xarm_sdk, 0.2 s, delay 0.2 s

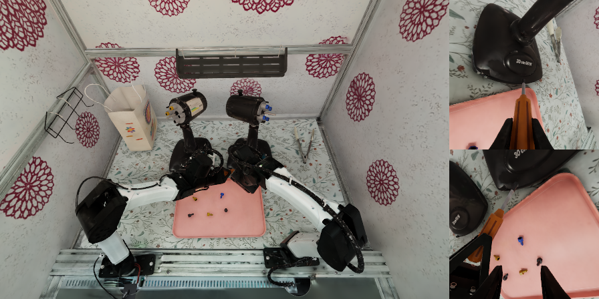R 252 -135 155, 38 22 -90, -55 -73 -41, 40. L 307 -82 128, 49 -68 -55, -27 -72 64, 19. Camera -159 -76 894, 61 0 -79, -5 -100 -3
right.set_servo_cartesian([251.8, -134.5, 154.5, -155.3, -9.0, -41.2])
right.set_gripper_position(359)
left.set_servo_cartesian([306.7, -82.3, 127.9, 130.4, -32.3, 11.7])
left.set_gripper_position(175)

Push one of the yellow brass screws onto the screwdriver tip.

right.set_servo_cartesian([219.1, -100.2, 142.3, -152.1, -21.4, -6.3])
right.set_gripper_position(360)
left.set_servo_cartesian([277.6, -4.1, 186.7, 154.3, -30.3, -19.7])
left.set_gripper_position(0)
